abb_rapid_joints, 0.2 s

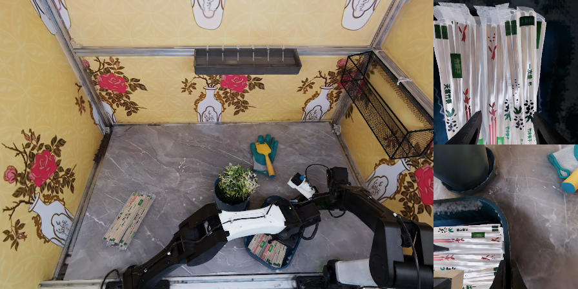R joints -7 79 38 -33 -40 -51, 264 -232 66, 31 61 -73, 79 -60 -16, 6. L joints -74 135 113 -57 -7 -39, 162 -172 29, 17 -14 -98, -55 -83 2, 61. Camera -137 62 882, 65 -2 -76, -3 -100 0
T_ROB_R: MoveAbsJ [-7.1,79.0,37.9,-32.6,-40.3,-51.1], vmax, fine, tool0;
T_ROB_R: g_MoveTo 5.6;
T_ROB_L: MoveAbsJ [-73.8,135.0,113.0,-56.9,-7.0,-39.2], vmax, fine, tool0;
T_ROB_L: g_MoveTo 60.6;

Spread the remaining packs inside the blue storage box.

T_ROB_R: MoveAbsJ [-6.8,79.3,38.3,-33.9,-39.2,-50.5], vmax, fine, tool0;
T_ROB_R: g_MoveTo 0.0;
T_ROB_L: MoveAbsJ [-73.8,131.5,111.5,-55.7,-5.5,-39.1], vmax, fine, tool0;
